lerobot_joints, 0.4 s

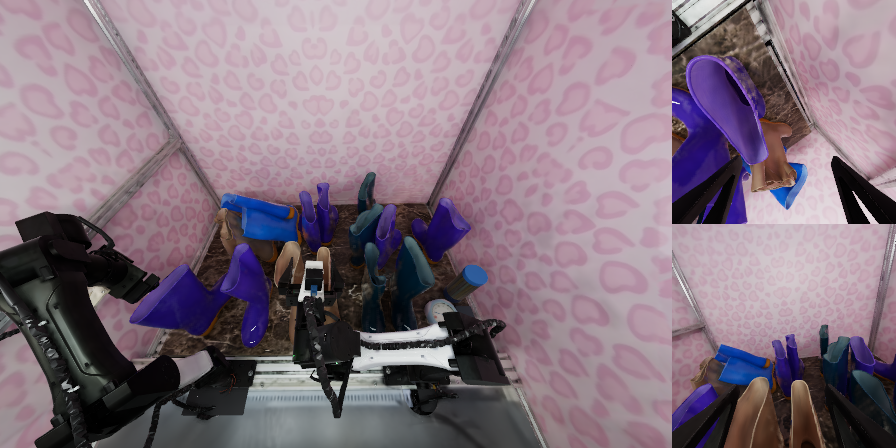R joints 87 86 57 69 84 -31, 186 -3 368, 100 3 5, 3 -98 -18, 92. L joints 37 73 104 -95 -1 -114, 182 442 329, 34 28 -90, 40 82 41, 93. Camera -45 -63 799, 64 0 -77, -1 -100 -1
{"right_j1.pos": 87.1, "right_j2.pos": 85.7, "right_j3.pos": 57.1, "right_j4.pos": 69.3, "right_j5.pos": 84.5, "right_j6.pos": -30.6, "right_grip.pos": 99, "left_j1.pos": 37.3, "left_j2.pos": 72.9, "left_j3.pos": 104.0, "left_j4.pos": -94.8, "left_j5.pos": -0.6, "left_j6.pos": -114.4, "left_grip.pos": 100}

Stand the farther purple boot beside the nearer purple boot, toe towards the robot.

{"right_j1.pos": 87.2, "right_j2.pos": 86.1, "right_j3.pos": 57.1, "right_j4.pos": 69.4, "right_j5.pos": 84.4, "right_j6.pos": -32.8, "right_grip.pos": 100, "left_j1.pos": 37.0, "left_j2.pos": 67.7, "left_j3.pos": 89.7, "left_j4.pos": -94.7, "left_j5.pos": 0.3, "left_j6.pos": -114.3, "left_grip.pos": 100}
